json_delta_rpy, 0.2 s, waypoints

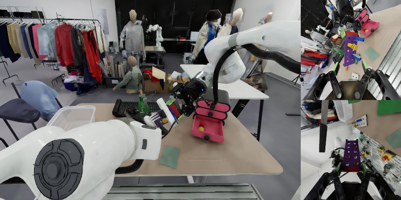R 327 -94 279, -54 73 -43, -4 -53 -85, 71. L 259 1 270, 81 -34 -48, -58 -60 -55, 84. Camera -118 11 589, 86 -3 -50, -2 -100 2

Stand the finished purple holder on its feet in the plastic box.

{"right": {"position": {"x": 6.9, "y": -3.0, "z": 4.5}, "rotation": {"roll": -2.9, "pitch": 8.6, "yaw": -2.2}, "grip": 0.36}, "left": {"position": {"x": 3.7, "y": -6.4, "z": -2.4}, "rotation": {"roll": -0.6, "pitch": -3.3, "yaw": 2.0}}}
